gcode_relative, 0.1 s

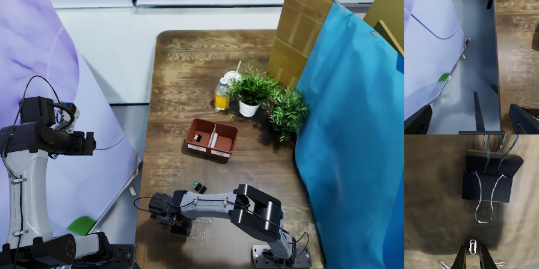R 104 35 13, -1 -1 -100, 99 -17 0, 17. L 274 352 312, 46 0 -89, 0 -100 0, 92. Camera -111 -20 965, 55 -1 -84, 0 -100 1

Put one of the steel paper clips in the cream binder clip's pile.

T1 G91 G1 X0.1 Y0.7 Z0.4 A0.0 B0.0 C0.0 S14.2
T2 G91 G1 X0.0 Y0.0 Z0.0 A0.0 B0.0 C0.0 S92.2
